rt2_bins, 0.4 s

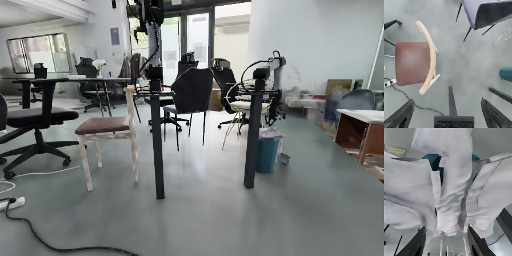R 244 -570 387, 2 17 -99, -98 20 1, 56. L 278 356 961, 47 0 -88, 2 -100 1, 92. Camera -1016 303 745, 95 -18 -27, -19 -98 0

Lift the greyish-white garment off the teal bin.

0 128 132 119 123 112 129 101 128 128 128 128 128 128 0
